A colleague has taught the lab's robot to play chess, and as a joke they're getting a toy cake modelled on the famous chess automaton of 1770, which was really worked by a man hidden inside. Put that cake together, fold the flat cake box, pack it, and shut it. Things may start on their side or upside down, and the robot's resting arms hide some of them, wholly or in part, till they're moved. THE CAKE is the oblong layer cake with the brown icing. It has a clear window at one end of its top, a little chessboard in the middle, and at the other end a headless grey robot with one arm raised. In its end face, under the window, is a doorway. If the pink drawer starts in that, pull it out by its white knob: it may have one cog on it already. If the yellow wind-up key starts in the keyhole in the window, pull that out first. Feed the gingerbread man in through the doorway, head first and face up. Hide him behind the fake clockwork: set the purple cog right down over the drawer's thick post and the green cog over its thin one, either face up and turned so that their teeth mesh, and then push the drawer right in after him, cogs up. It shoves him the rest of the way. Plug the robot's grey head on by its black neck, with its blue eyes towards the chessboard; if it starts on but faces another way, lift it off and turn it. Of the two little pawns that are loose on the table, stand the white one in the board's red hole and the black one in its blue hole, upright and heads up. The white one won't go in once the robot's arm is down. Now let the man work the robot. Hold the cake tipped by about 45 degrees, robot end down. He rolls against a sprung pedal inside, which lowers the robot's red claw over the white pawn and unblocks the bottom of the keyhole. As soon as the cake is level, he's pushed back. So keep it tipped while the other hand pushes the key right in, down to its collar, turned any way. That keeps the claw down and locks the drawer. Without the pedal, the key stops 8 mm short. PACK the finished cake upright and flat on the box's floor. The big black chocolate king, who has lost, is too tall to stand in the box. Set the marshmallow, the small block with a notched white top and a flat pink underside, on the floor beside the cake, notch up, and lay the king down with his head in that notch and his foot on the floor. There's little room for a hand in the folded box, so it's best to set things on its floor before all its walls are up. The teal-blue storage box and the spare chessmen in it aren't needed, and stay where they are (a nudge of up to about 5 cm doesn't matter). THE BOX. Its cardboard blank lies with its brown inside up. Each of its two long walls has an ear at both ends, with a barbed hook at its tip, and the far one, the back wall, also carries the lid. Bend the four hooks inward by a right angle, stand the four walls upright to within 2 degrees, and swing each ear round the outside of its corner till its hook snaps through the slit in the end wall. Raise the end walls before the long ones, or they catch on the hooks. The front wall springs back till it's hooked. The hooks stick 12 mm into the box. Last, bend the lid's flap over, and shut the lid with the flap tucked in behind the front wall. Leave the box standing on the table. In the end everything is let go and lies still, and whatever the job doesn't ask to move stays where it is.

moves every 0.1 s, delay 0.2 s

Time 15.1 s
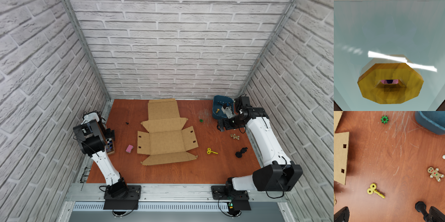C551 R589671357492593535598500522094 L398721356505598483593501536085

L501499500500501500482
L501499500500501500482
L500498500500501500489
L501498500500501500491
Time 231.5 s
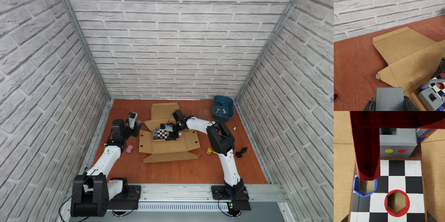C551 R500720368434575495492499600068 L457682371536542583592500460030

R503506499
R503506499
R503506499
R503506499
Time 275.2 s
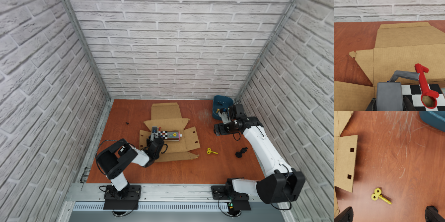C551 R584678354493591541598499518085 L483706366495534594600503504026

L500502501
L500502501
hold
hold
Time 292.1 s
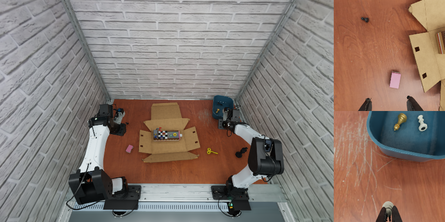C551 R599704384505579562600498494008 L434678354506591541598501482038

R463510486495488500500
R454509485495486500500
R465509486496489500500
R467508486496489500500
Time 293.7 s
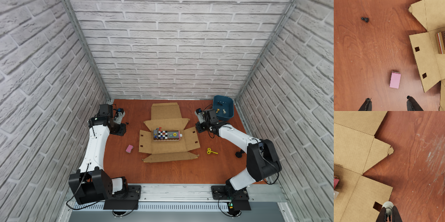C551 R554698378476578558591498542008 L434678354506591541598501482038

R464514490495488498500
R454513489495485498500
R465514490495488498500
R466514491495488498500
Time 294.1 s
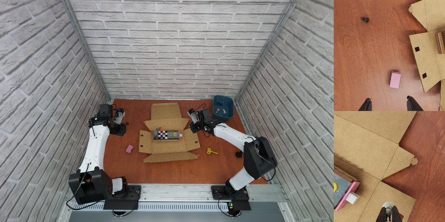C551 R540697376467578553584497555008 L434678354506591541598501482038

R465515490495488498500
R455514489495485498500
R465515489495488498500
R466516489495488497500
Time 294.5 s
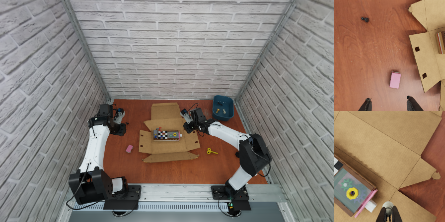C551 R531697376462578550578497563008 L434678354506591541598501482038

R465516488495487497500
R455517488496484497500
R465517487495487497500
R466519487495487497500
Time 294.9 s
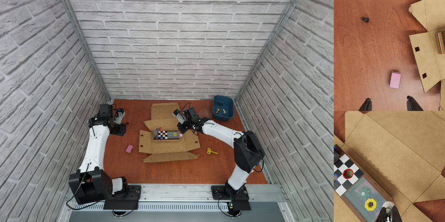C551 R520696375457578545570497572008 L434678354506591541598501482038

R467519488495488497500
R463519488496487497500
R465522486495487497500
R472524487495489496500
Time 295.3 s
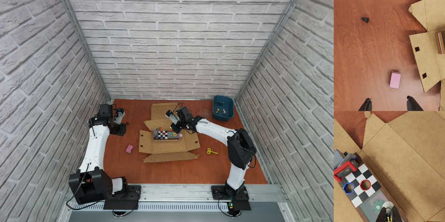C551 R509696374452578540560496580008 L434678354506591541598501482038

R478524489495490496500
R485523490495493496500
R490525490495495497500
R493527490495496497500
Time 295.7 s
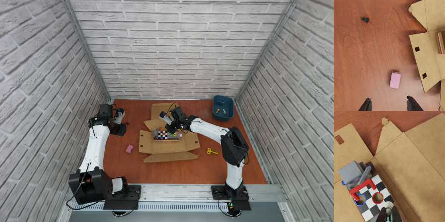C551 R500697373448578536552496585008 L434678354506591541598501482038

R493529491495497497500
R493531491495497497500
R493532491496497498500
R493532491496497498500
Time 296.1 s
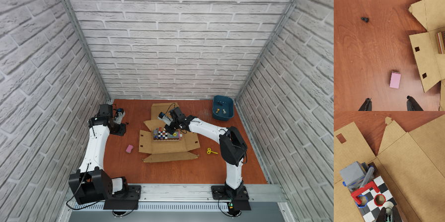C551 R499699372448578534551496586008 L434678354506591541598501482038

R494530491496497498500
R495529490495497497500
R496527490495497497500
R496526489495498497500
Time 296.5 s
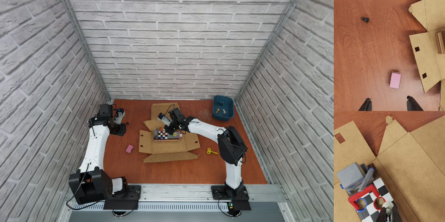C551 R499701373448578534550496586008 L434678354506591541598501482038

R496526490495498497500
R496526490495498497500
R497526490495498497500
R497526490495498497500
R497525490495498497500
R497526490495498497500
R497526490495498497500
R497525490495498497500
R497525490495498497500
R497526490495498497500
R497526490495498497500
R497525490495498497500
R497526490495498497500
R497526490495498497500
R497526490495498497500
R497526490495498497500
R497526490495498497500
R498523490495498497500
R499515493497499498500
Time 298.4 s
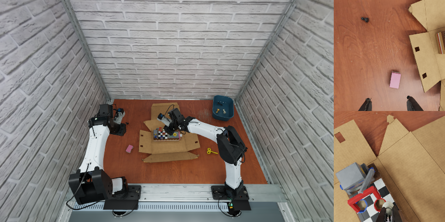C551 R498703372448579533550496587008 L434678354506591541598501482038

R499504497
hold
hold
hold
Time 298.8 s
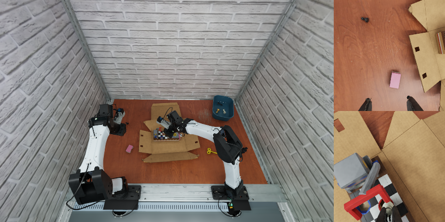C551 R498708370449581530548498588008 L434678354506591541598501482038

R500501499
R499504498499500501500
R500506497
R500505498
R499503499
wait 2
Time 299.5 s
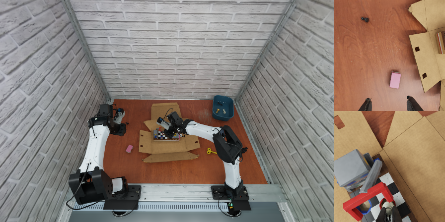C551 R498709369449581529548499588008 L434678354506591541598501482038

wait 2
R500503500
R500505500
R500508500498500500500
R500510499
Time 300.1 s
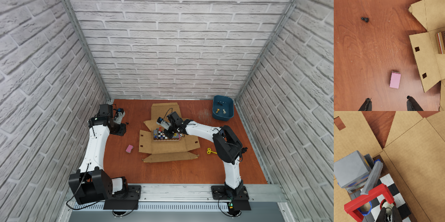C551 R497709369448580529548499588008 L434678354506591541598501482038

R501510500
R501506500
R500500500500500500500
hold
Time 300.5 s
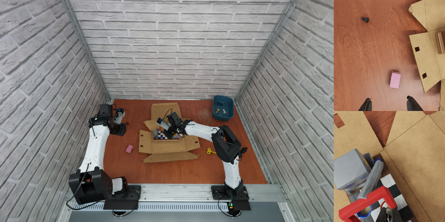C551 R497711369448581528547499588008 L434678354506591541598501482038

R501499500
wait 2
R501497500
R502494500
R502493500
R502493500
R502493500
R501493500
R502493500
R502493500
R502493500
R502493500
R502493500
R501493500
R501493500
R501493501
R500493501
R500493501
R500493501
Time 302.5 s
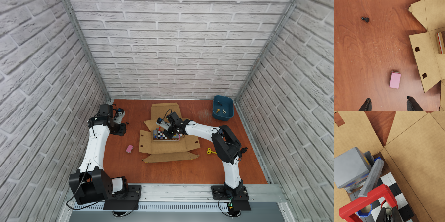C551 R497711369449581528547500588008 L434678354506591541598501482038

R500493501
R500493501
R500493501
R500493501
R500494502
R500494502
R500494502
